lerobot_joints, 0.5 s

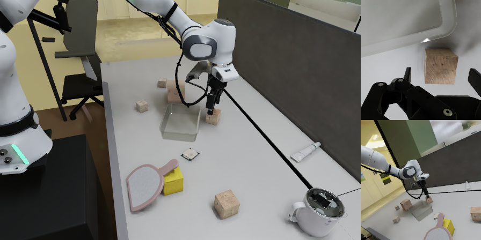R joints 36 53 -33 -95 39 136 25, 663 78 65, -2 2 -100, 67 74 0, 87. Camera 283 -641 607, 25 76 -60, 95 -31 1
{"j1.pos": 35.7, "j2.pos": 53.0, "j3.pos": -33.1, "j4.pos": -94.9, "j5.pos": 39.4, "j6.pos": 135.6, "j7.pos": 24.8, "grip.pos": 99}

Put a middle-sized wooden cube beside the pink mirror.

{"j1.pos": 36.3, "j2.pos": 53.2, "j3.pos": -33.2, "j4.pos": -95.6, "j5.pos": 39.3, "j6.pos": 137.7, "j7.pos": 24.1, "grip.pos": 100}
